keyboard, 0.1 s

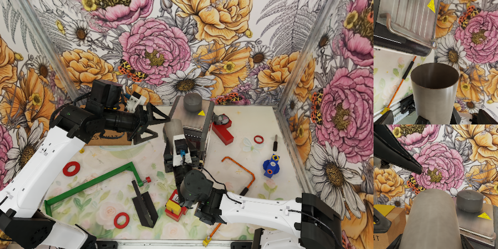R -35 536 379, -21 -11 97, 98 2 21, 52. L -87 503 407, 82 52 24, 53 -85 2, 85. Camera 883, 0 77 64, 100 1 0

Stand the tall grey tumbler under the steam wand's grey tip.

R> x6 L> d4 f3 w3
